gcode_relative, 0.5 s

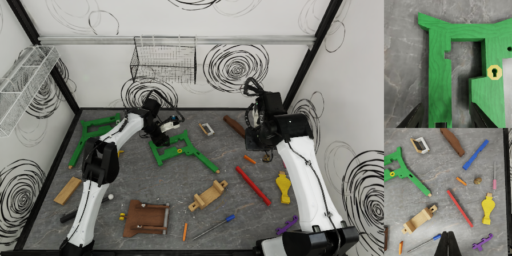R 305 -271 301, 46 0 -89, -1 -100 0, 0. L 504 63 50, 17 -39 -90, -91 -42 2, 58. Camera -125 -53 897, 64 -1 -77, -1 -100 1

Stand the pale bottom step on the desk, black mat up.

T2 G91 G1 X0.0 Y0.2 Z0.4 A-0.1 B-0.2 C0.0 S58.4
